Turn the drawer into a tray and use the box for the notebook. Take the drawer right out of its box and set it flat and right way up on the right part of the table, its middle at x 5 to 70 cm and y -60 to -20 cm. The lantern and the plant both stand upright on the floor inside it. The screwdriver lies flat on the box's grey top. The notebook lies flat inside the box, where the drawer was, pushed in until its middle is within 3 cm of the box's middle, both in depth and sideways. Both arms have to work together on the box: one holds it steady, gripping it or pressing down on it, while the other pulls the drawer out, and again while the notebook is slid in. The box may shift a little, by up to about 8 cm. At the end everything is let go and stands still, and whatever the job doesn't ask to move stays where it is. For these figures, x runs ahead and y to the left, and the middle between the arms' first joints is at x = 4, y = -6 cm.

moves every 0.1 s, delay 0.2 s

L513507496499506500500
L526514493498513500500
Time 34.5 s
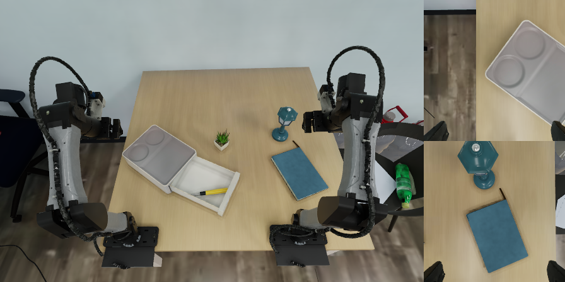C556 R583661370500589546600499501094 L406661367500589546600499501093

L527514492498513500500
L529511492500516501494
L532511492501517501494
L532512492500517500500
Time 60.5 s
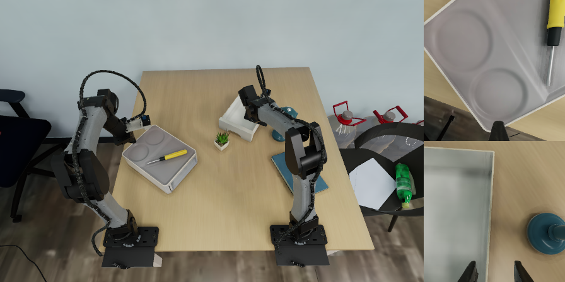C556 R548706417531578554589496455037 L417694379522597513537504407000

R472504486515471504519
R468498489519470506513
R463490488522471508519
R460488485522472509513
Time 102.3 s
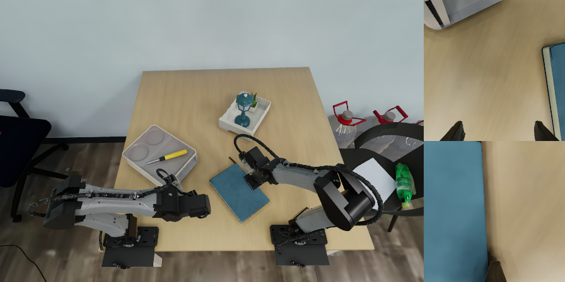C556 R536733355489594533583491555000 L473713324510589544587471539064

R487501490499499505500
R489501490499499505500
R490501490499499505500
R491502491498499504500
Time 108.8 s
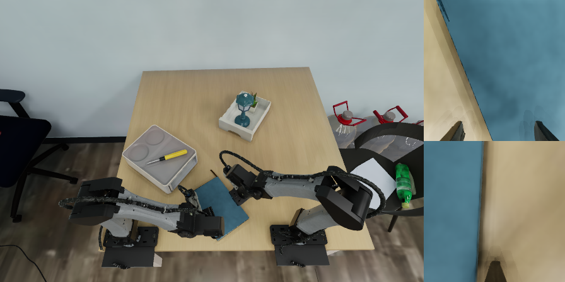C556 R517733338474593525579506562000 L486728315517589543592470525064

R495498501
R495498501
R493497500499499503500
R489497499499499503500
R488498498498499503500
R490499498
R494500498
R496500498
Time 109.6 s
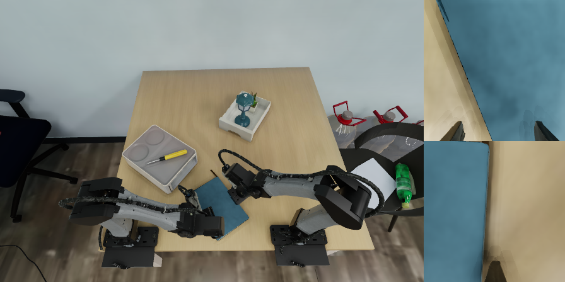C556 R515732339472593525578507562000 L486728315517589543592470525064

R497500497
R497501498
R497501498
R497501498
R498500498
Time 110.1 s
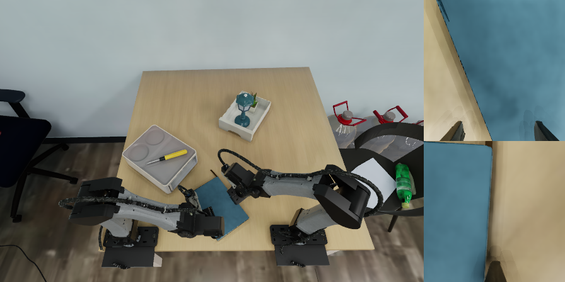C556 R515732339472593524578508562000 L486728315517589543592470525064

R498499499
hold
hold
hold
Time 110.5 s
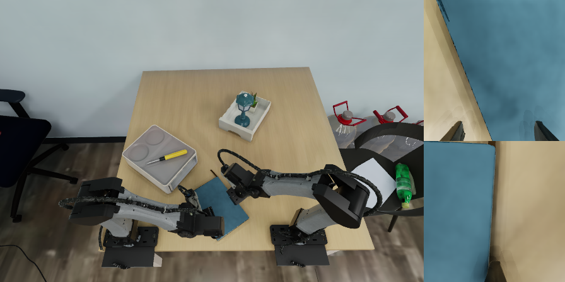C556 R514732339471593523578509562000 L486728315517589543592470525064

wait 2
R501501499 L504499504
R500500499 L507499507
L509499509
L507499509
R500501499 L507499508
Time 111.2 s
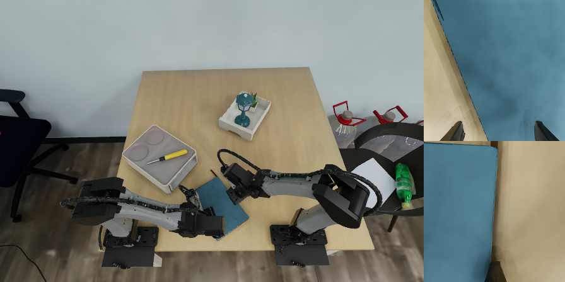C556 R514732338471593523578509562000 L487728315517589543592470526064

R499501499 L507499507
R498501498 L508499507
R498500498 L508500507
R498501498 L506500505
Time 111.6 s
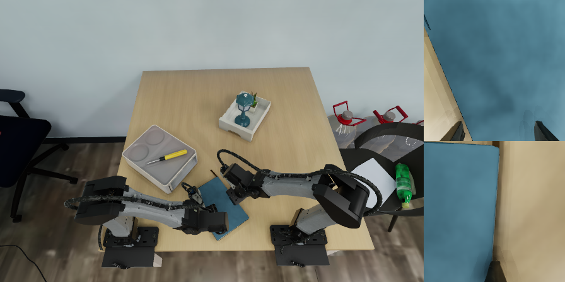C556 R514732338471593523578509562000 L489728317516589543592470526064

R498500499 L506499504
R498500499 L506498504
R498500499 L506498504
R498500499 L506498504
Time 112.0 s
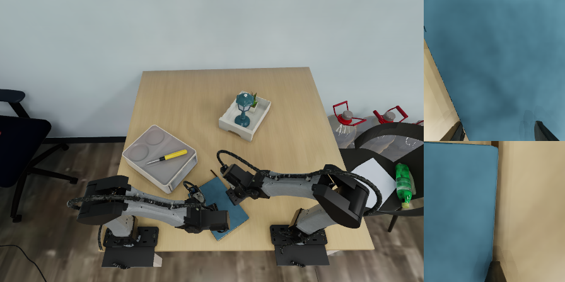C556 R514732338471593524579508561000 L490728318515589542593472526064

L506498504
L506498504
L506498504
L506498504
L506498504
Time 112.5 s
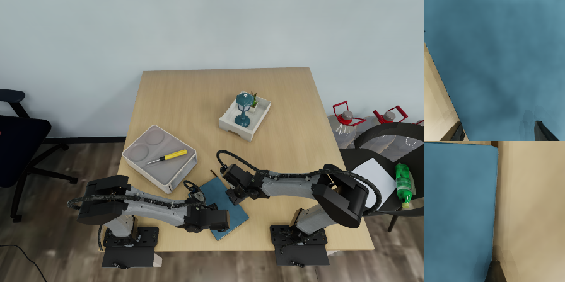C556 R514732338472593524579508561000 L490728318515590541593473525064

L506498504501500497500
L506498503501500497500
L506498503502500497500
R498499498 L505497502502500497500
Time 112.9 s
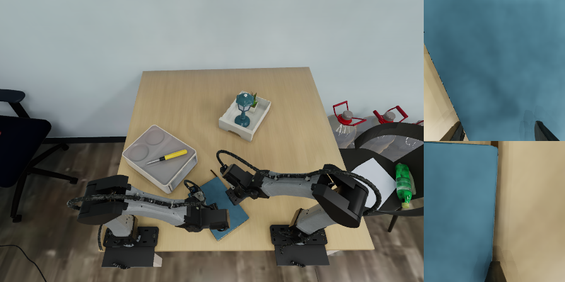C556 R514732338472593525579507561000 L490729318515590541593474525065

R498500499 L505497502502500497500
R498500499 L505497502
R498499499 L505497502
R498499499 L505498502
R498499499 L505498502
R498499499 L505498502
R498500499 L505498502
R498500499 L505498502
R498500499 L505498502
R498500499 L505491502
R498501499 L506485503
R498501500 L505481504
R497501501500498501500 L505477505501499498500
R494501506500497501500 L503478508501497497500
R490501511500495501500 L501480512502495497500
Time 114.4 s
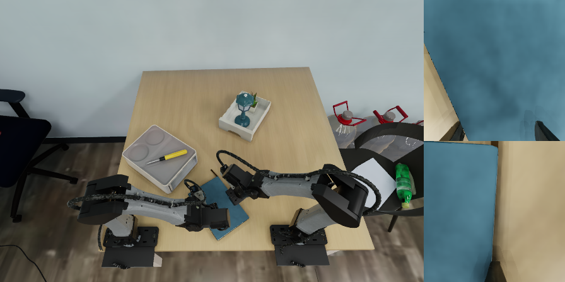C556 R514732338472593525579507561000 L490728318514590541593474525065

R486500514500494502500 L498483514502495496500
R484499515500493502500 L496484515502495497500
R487499509500494503500 L498485510502496496500
R487499507500494503500 L497486509502498497500
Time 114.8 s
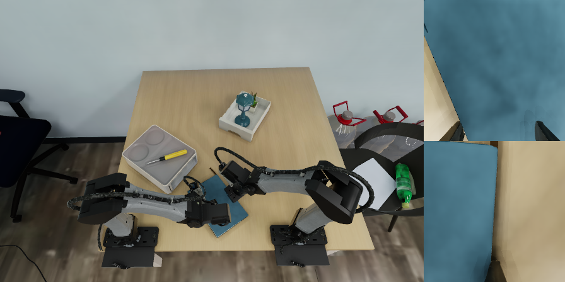C556 R512733342473593524578506562000 L489727321512590541592475529065

R488499505500494503500 L497487507502498497500
R487499505499494503500 L496487508502498497500
R487499503499495503500 L496489507502499497500
R487499502499495503500 L495490506502499498500
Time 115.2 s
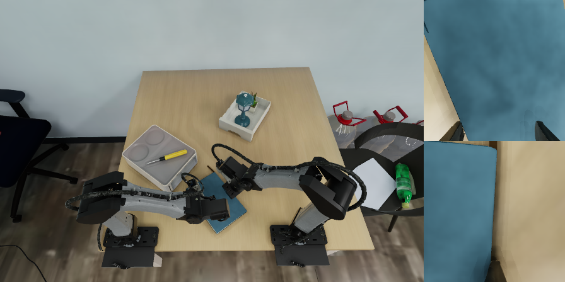C556 R511733345473593524576505565000 L488725324511590541591474532065

R487499502498495504500 L495491506502499498500
R487499502498495504500 L495491506502499498500
R488498500498496504500 L496492505502499497500
R490498498498496504500 L497492503502500497500
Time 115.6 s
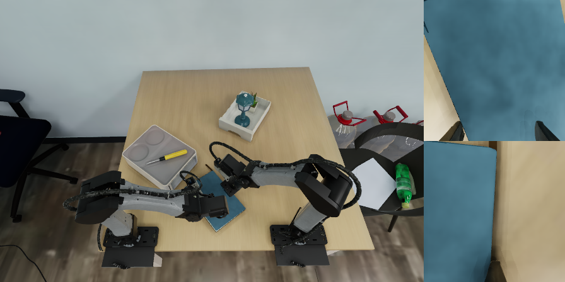C556 R509733347473593524575505566000 L487725325511590542591474533065

R492498497498497504500 L498492502502500497500
R493498496498497503500 L499492501502500497500
R493498496498497503500 L499493501
R493498496498497503500 L499493501
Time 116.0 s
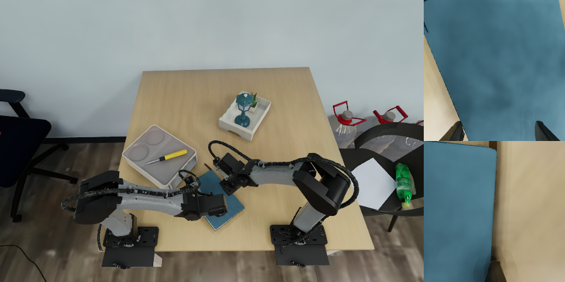C556 R508733348473593524575505566000 L486725326511590542591474533065

R493498497499497503500 L500494502
R494498497499497503500 L501496502
R495498497499498503500 L501498501
R495498497499498502500 L501498502
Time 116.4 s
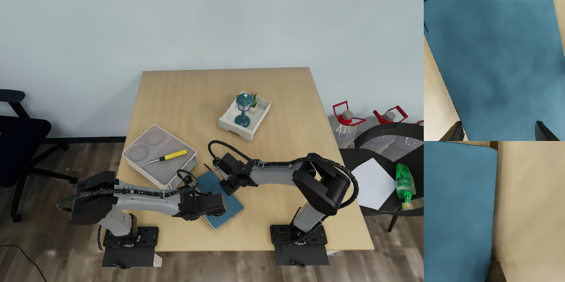C556 R508733348472593523574506567000 L486723326513590542590472533065

R495498497499498502500 L501498502
R495498497499498502500 L501498502
R495498497499498502500 L501498501
R495498497499498502500 L501498502
R495498497499498502500 L501498502
R495498497499498502500 L501498501
R495498497499499502500 L501498501
R495498497499499503500 L501498502
R490498501499496502500 L498498504501498500500
R486498505499494502500 L495498506501495500500
R486498505499494502500 L496498506501495500500
R487498504499494502500 L495499507501495500500
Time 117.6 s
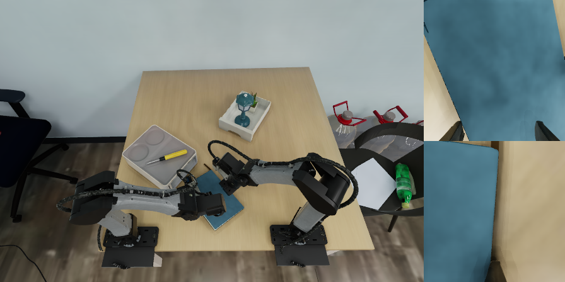C556 R507733349472593523573506568000 L486723326512590542590472534065

R489498502499495502500 L495499507500495499500
R488498502499495502500 L494499507500495499500
R489498500499496502500 L495499506500496499500
R490498499498496502500 L495499505500496499500
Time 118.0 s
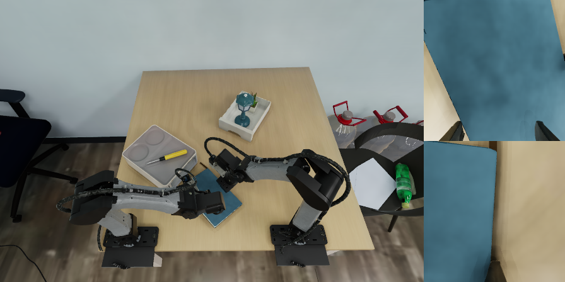C556 R504733352471593522571506571000 L484723328510590543589472536065

R490498499498496502500 L495500505500497499500
R489498500498496502500 L494500505500497499500
R490499499498496502500 L495500505500497499500
R493499497498497501500 L498500503
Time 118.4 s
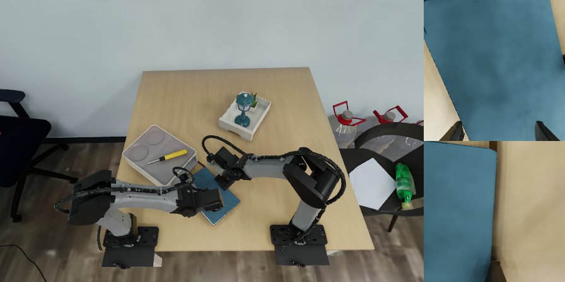C556 R502733353470593521569506572000 L482723329510590543588472539065

R496499496498498501500
R497499495498498501500
R497499494498498501500
R497499495
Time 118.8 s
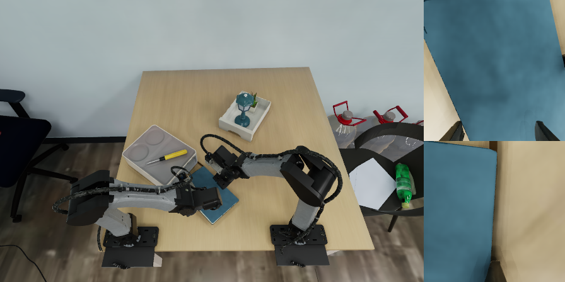C556 R501733354469593521568506573000 L481723330509590544587472540065

R497499495
R497499495
R497499495
R497499495
R497499495
R497499495
R497499495
R497499495
R491499495498497501500 L496500501500498500500
R485499496498496501500 L490500501
R481499498498496501500 L486500503500497500500
R480499498498497501500 L484500504500497499500
R484499497 L487500503
R488499495 L491500502
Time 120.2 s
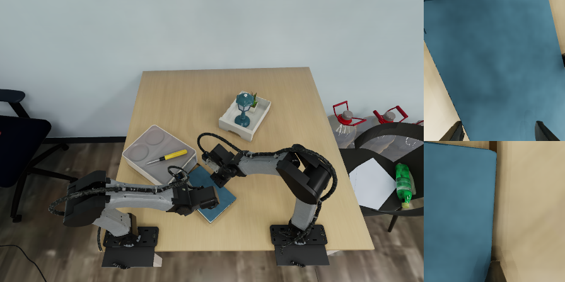C556 R497733356467592520566508575000 L478723331508589544586471542065

R494500493 L496504500
R497501492 L499508499
R498501492 L499514498
R499502492 L499517497
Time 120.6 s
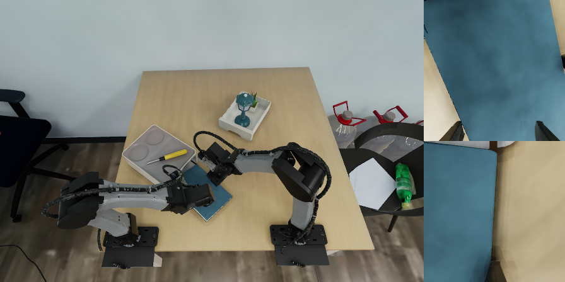C556 R493732357466592519565508575000 L475723332508589545585470543065

R504502497 L496515493
R509503502 L492511488
R511503503 L492507487
R513504505 L491504488
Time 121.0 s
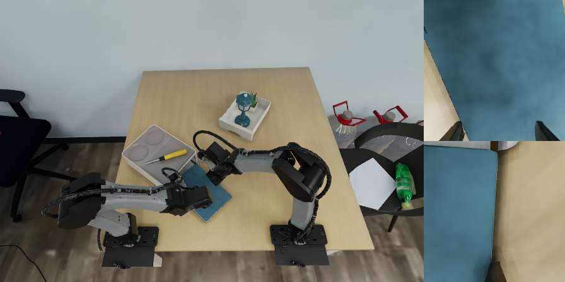C556 R493732357465592519565509576000 L474726332509589545585469543065

R513504505500500496500 L491504490498500503500
R514504506501501495500 L491505491497500504500
R514504506502502495500 L491506491497500505500
R514504506502503495500 L491506492497500505500
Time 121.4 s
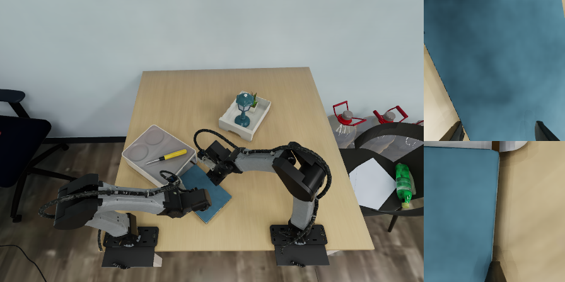C556 R492732357462591515562513577000 L474726331512588546584466543065

R514504507502503495500 L491506492497500505500
R514505507502503495500 L490506492497500505500
R514504506502503495500 L490506492497500505500
R514505506502503495500 L490506493497500505500
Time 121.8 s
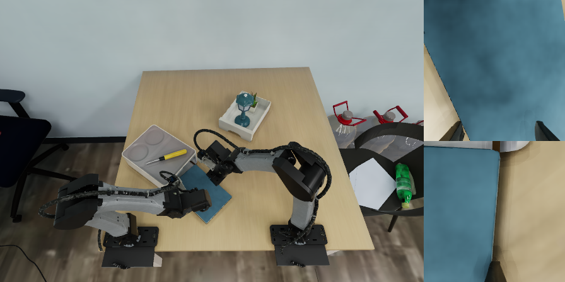C556 R492732357462591515562513578000 L474726331512588547584466543065

R513503506502504495500 L490505493496501505500
R513501506502504495500 L489503492496501505500
R514488507502503495500 L487490490496501505500
R516475510502503495500 L486478488496501504500
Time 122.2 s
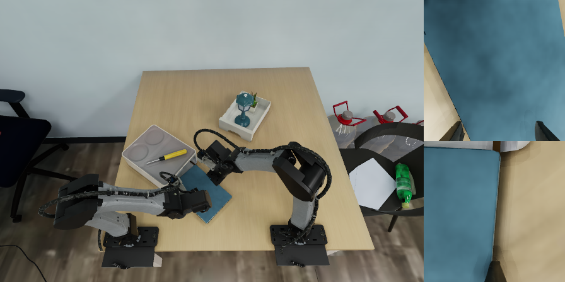C556 R492732357462591514561513578000 L474726331512587548583465543065

R513474512503503497500 L486465493496500504500
R509477512504503498500 L484459498496499504500
R508488508503502498500 L481467500495499507500
R510487501503503497500 L470476506493499509484
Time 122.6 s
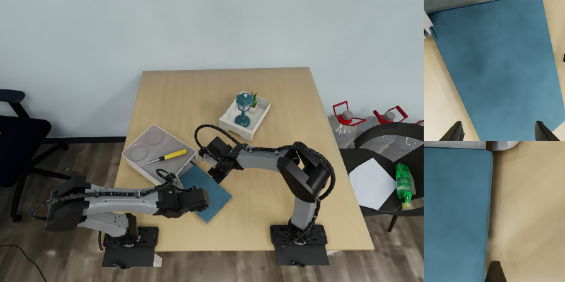C556 R494727358464592514562512578000 L474717330514587548583464542065

R509478497503503497500 L463483512492500511484
R509470494504504498500 L459484516490500511492
R508473497504504498500 L471489508490503508500
R510480486505505497500 L473492507490505507485
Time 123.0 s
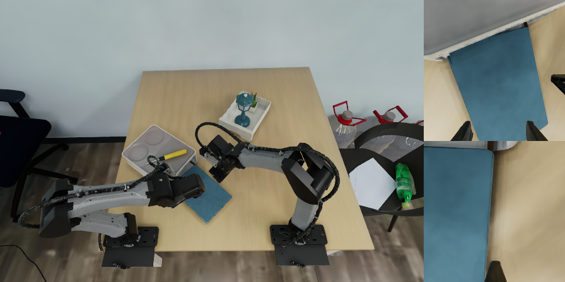C556 R496724356465593513562513578000 L467707336508587548581466548050

R513487475505506496500 L471495509489505507485
R517490465505507495500 L466494515488504507492
R518495473505508495500 L475495509490505505500
R520499476505510495500 L477495508490506504485
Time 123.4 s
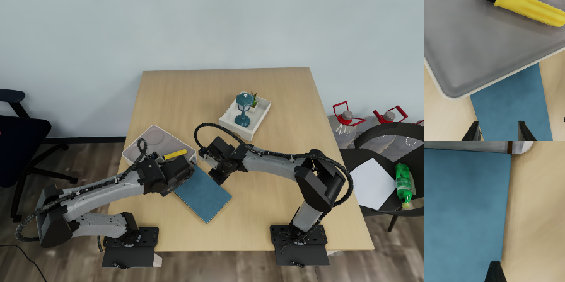C556 R495717349463592515560512579000 L458703344501589545581473552035

R521501475505511494500 L476495509489507504485
R522501468506511494500 L470493515489505503492
R519499478506510495500 L478496510490505503500
R519499480506511496500 L480500509489507503487
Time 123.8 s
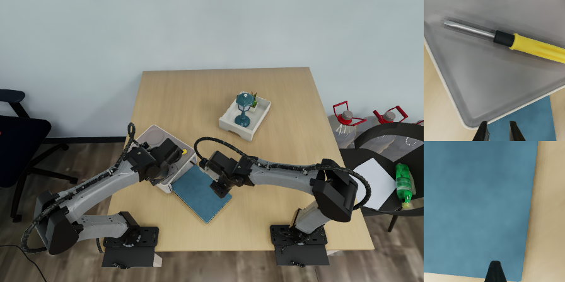C556 R497716336465592516561510578000 L448700352495591541581479555021

R520500478507512496500 L478500511488508503487
R522500470507511495500 L472498517488506502495
R520500479507511496500 L480499511490506501500
R519508489507512496500 L483502511490508500495
